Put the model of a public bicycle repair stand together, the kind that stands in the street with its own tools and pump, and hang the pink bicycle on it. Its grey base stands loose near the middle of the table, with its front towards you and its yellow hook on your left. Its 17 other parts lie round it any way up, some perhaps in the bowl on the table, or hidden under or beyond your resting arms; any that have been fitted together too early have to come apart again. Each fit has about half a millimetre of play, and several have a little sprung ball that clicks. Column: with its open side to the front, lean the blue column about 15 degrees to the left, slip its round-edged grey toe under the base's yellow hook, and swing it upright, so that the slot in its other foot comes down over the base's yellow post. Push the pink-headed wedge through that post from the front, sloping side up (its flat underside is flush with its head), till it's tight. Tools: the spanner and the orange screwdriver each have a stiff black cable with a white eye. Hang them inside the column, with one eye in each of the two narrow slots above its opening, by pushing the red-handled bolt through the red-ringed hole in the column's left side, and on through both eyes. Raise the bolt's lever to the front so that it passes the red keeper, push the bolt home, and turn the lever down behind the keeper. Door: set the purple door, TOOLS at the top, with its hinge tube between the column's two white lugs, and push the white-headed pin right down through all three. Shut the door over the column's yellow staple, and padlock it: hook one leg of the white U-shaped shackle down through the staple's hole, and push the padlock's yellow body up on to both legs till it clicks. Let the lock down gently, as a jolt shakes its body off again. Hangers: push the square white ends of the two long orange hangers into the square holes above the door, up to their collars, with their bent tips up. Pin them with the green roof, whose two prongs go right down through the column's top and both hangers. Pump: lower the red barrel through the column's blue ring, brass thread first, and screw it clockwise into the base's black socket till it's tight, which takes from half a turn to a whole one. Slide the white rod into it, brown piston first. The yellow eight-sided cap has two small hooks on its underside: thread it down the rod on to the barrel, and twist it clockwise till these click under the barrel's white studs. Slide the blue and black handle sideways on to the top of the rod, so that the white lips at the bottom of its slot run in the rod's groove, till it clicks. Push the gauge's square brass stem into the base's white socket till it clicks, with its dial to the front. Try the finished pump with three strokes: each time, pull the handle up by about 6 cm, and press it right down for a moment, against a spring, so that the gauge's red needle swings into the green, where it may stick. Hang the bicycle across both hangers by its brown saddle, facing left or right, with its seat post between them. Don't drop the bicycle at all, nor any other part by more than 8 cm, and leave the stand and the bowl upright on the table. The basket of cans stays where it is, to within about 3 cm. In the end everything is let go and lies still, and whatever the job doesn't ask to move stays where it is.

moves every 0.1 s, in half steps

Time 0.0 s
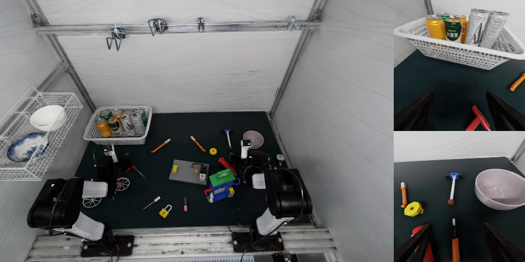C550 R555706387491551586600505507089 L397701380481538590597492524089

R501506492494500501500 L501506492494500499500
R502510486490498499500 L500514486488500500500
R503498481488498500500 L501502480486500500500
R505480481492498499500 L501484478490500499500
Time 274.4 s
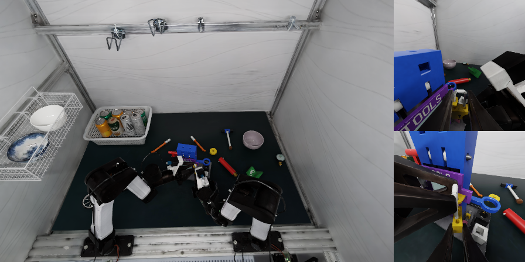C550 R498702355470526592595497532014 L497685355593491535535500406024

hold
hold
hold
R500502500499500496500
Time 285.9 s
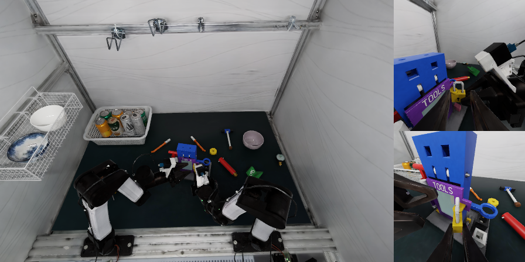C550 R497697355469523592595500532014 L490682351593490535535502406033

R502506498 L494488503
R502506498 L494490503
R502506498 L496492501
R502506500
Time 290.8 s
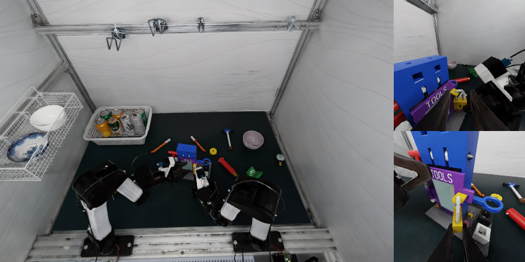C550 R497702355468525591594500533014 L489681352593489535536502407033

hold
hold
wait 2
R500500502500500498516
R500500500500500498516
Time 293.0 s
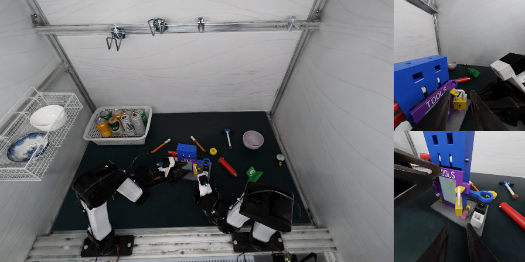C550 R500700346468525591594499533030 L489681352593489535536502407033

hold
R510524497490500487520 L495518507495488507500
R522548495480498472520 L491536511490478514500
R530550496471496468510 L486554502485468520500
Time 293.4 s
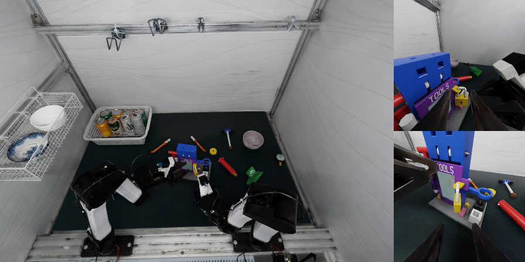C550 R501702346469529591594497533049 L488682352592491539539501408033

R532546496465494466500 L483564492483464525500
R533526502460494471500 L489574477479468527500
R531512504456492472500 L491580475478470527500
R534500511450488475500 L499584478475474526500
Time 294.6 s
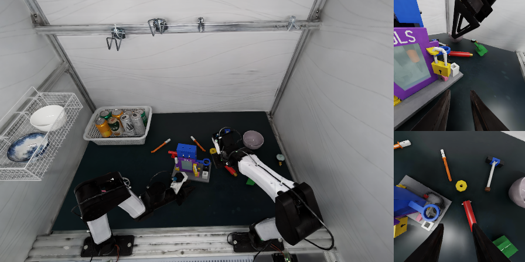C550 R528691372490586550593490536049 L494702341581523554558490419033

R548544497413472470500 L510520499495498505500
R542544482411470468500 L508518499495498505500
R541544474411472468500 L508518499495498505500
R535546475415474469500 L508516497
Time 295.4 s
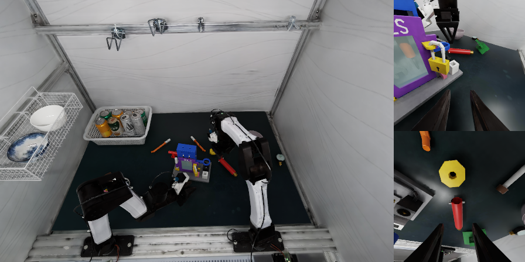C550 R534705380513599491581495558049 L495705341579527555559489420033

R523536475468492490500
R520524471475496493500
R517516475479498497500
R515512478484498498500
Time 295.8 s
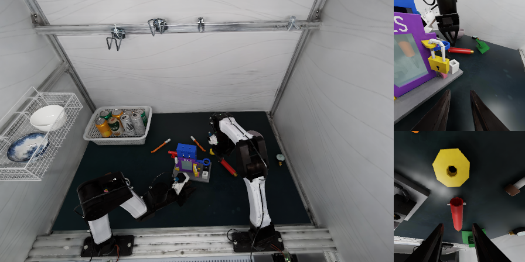C550 R535707379516598485580496560049 L494705341579527555559489420033

R513512480484498498500
R513512480484498498500
R513512480484500498500
R513512480484500498500
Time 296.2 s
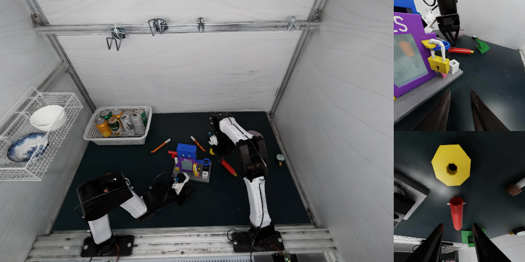C550 R536708378517597483580497560049 L494705341579527555559489420033

R510510483486500500500
R505504489490500501500
R499498496
R498496498
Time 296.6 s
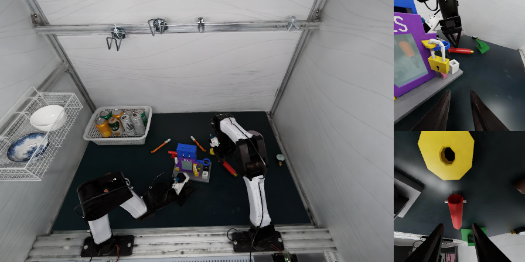C550 R537709377518596478579499561049 L494705341579527555559489420033

hold
hold
hold
hold
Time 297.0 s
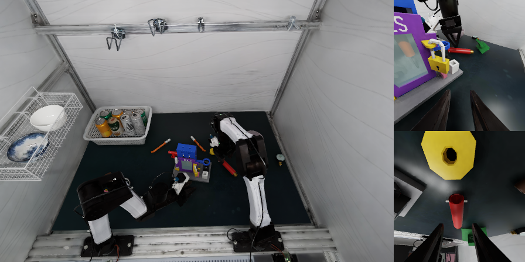C550 R537709376517596478579500561049 L494705341579527555559489420033

hold
hold
R495516505506500501500
R487530510510498503500
R494542501506500501500
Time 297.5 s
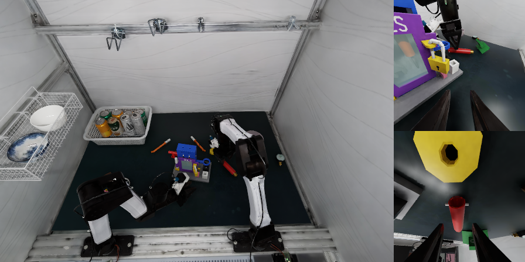C550 R537712376517596478579500561049 L494705341579527555559489420033

R501544496
R503536494504500501500
R501526494
R499510506506500503500
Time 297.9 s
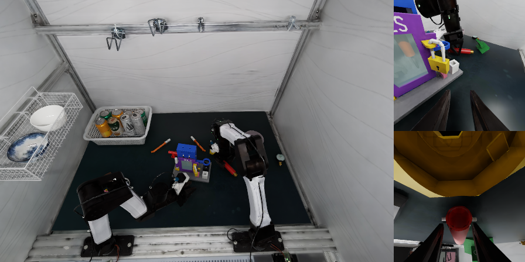C550 R538718373518595476579501561049 L494705341579527555559489420033

R499504504506500501500
R499504504
hold
hold
hold
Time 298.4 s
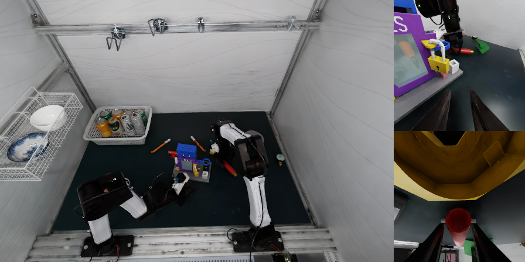C550 R538718373517596477580501561049 L494705341579527555559489420033

hold
hold
R500500500502500500460
R500500500502500500460
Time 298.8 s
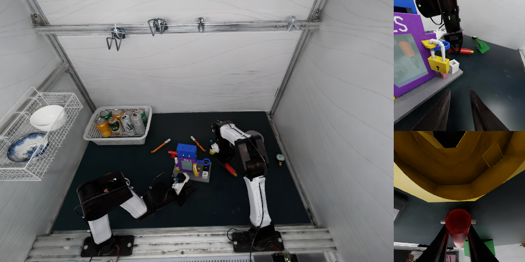C550 R538719374517596478580500561028 L494705341579527555559489420033

R500498500502500500470
R500500500500500500475
R500500500500500500475
R500500500500500500475
R500500502
R500498500
R500498500
R500500500
R499492496498500500490
R501486492496500499490
R495472497499500504490
R488458502501502508490
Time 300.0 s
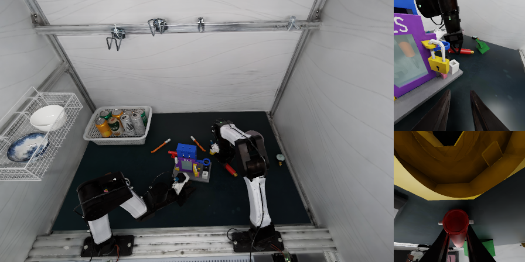C550 R538719373517596478580500561026 L495705341579527555559489420033

R473432510513502520490
R460408520525504533490
R449378523541504549490
R443362524551504560490
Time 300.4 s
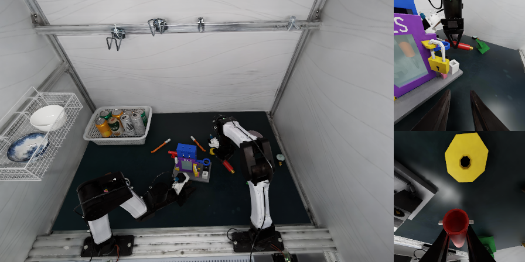C550 R534710375506599486580504560026 L495705341579527555559489420033

R442356518558502569490
R438354521563498574490
R438364517565492574490
R436368519566488572490
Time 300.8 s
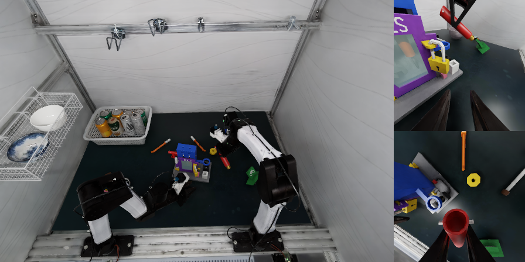C550 R527688374471594516578513561026 L495705341579527555559489420033

R436384519566484568490
R440392518565482564490
R444402518562480556490
R448404519562478552490
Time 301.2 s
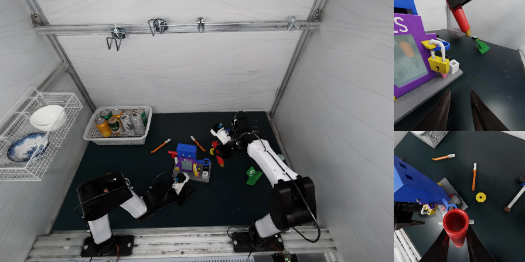C550 R520679372447577535571518569026 L495705341579527555559489420033

R450408521559478548490
R456414518559476544490
R460420516556476541490
R461420511556478537490
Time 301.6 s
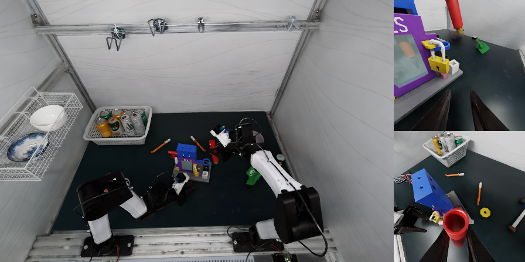C550 R515675372432559543561515577026 L495705341579527555559489420033

R465424511555478535490
R467424509555478533490
R467430507550478529490
R466432503548478528490
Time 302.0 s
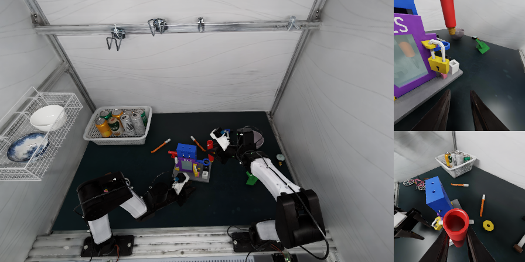C550 R512673371423546545554510583026 L495705341579527555559489420033

R470440502546480524490
R474448500541480521490
R478464501535484517490
R482478502528488514490
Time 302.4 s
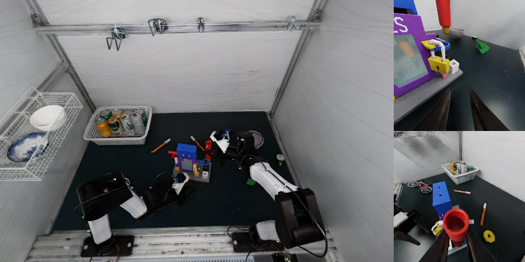C550 R509672370417533544548503588026 L495705341579527555559489420033

R486494504519490509490
R488502504515492508490
R490494503513494506490
R490490503513494506490
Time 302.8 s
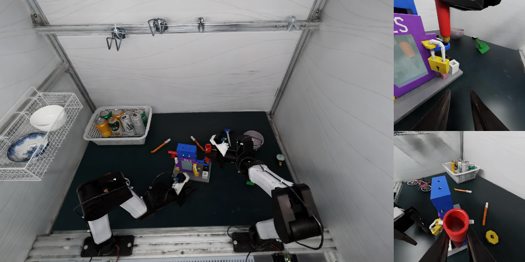C550 R509677370416532544547503588026 L495705341579527555559489420033

R491480505513494506490
R491476507513494506490
R491476505511494507490
R490474503511494507490
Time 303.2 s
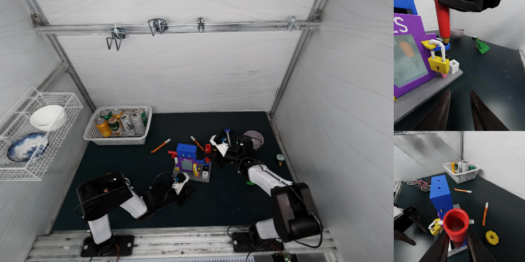C550 R508677370416532544547503588026 L495705341579527555559489420033

R490474503511494507490
R490476503511494507490
R493478505511496505490
R494484503506498503490
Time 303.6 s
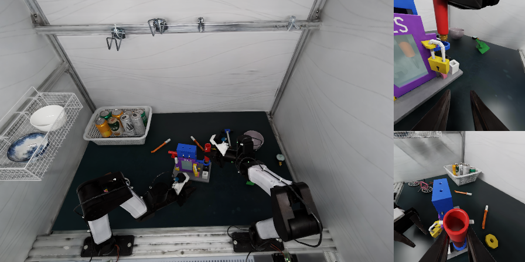C550 R508675370414529543545501589026 L495705341579527555559489420033

R496488503
R498492502
R498494502
R498496502
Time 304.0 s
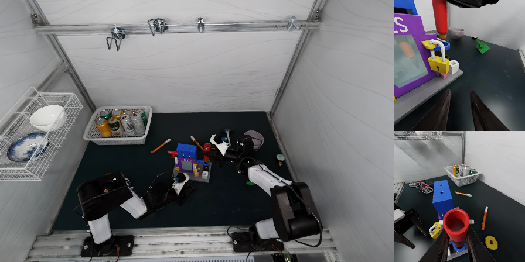C550 R507675370414528543545500589026 L495705341579527555559489420033

R498496502
R500496502
R500496502
R500496502
R500496502
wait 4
R505500503502502500490
R507500507504502501490
R507510505
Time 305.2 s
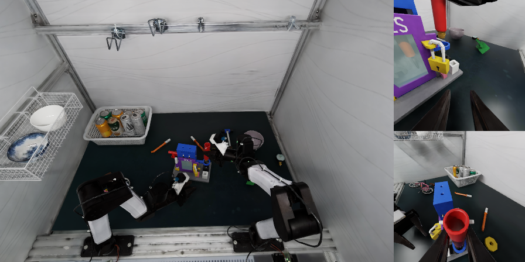C550 R507674371414527543545499590026 L495705341579527555559489420033

R507520505
R506534501500502500490
R506550497494502499490
R505548493494500499490
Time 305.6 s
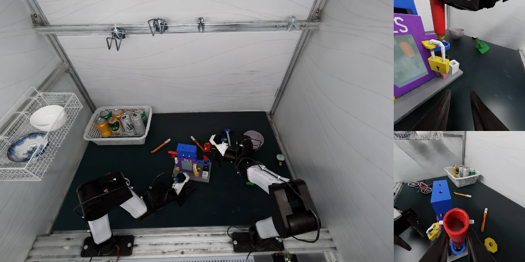C550 R507676371414526543545499589026 L495705341579527555559489420033

R505542495494502499490
R507530495
R508522497
R508520497
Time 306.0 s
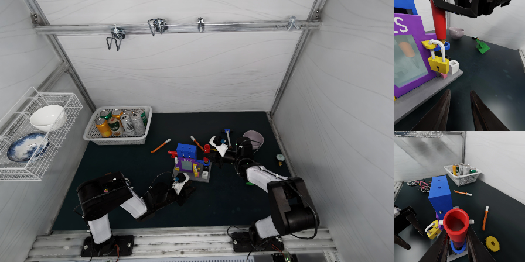C550 R507678371414527543545499589026 L495705341579527555559489420033

R506520497
R506520497
R506520497
R506518497
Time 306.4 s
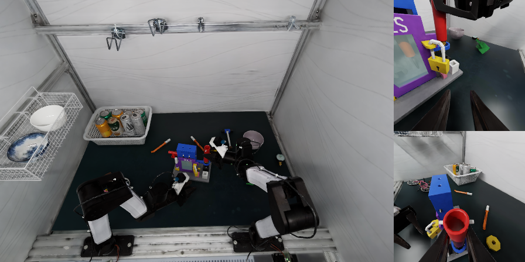C550 R507680371414527543545500589026 L495705341579527555559489420033

R504512499
R504504501
hold
hold
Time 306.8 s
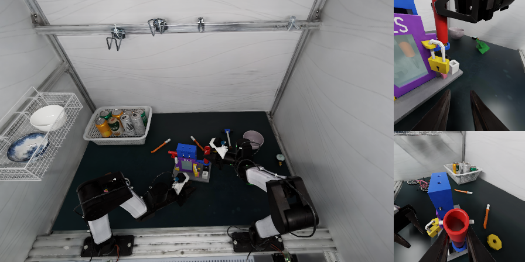C550 R507681370414527543545500589026 L495705341579527555559489420033

hold
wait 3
R498500498502498500490
R494500499504498499490
R494504499
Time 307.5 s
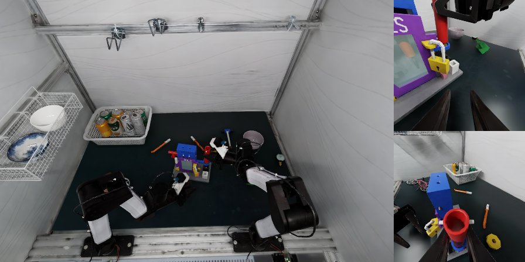C550 R508681371414527543545500589026 L495705341579527555559489420033

R494510499506498501490
R496522499504498499490
R495528497500498500490
R495524497
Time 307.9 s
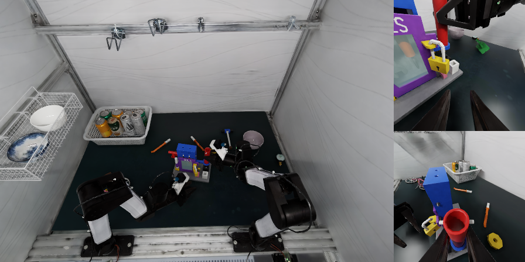C550 R508684371414527544545500589026 L495705341579527555559489420033

R495522497498498498490
R495514497
R495508495
R495506495
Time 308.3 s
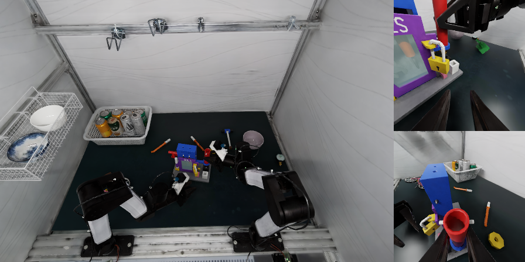C550 R508686371414527544545500589026 L495705341579527555559489420033

R495506495
R495506495
R495506495
R497506496
R498506498
R498506498
R498506498
R498506498
R500504498
R500504498
